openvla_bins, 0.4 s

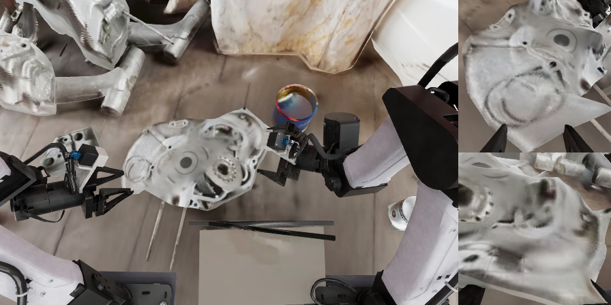R 81 -4 681, -82 -15 55, 28 -95 16, 92. L -238 68 644, 79 -14 59, 54 62 -57, 55. Camera 684, 0 -37 -93

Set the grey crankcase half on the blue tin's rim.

128 129 128 128 128 128 255 128 128 128 128 128 128 155
